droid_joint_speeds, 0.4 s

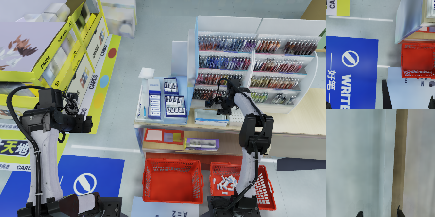R joints -4 132 110 -55 -12 -89, 501 -311 48, 24 20 -95, 97 -8 23, 29. L joints 11 78 97 -84 6 12, 277 350 297, 44 -1 -90, -2 -100 0, 92. Camera -94 16 955, 56 -1 -83, -1 -100 0

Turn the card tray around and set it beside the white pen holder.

[0.03, 0.06, -0.02, 0.09, 0.01, 0.03, 0.69, 0.00, 0.00, 0.00, 0.00, 0.00, 0.00, 0.00]
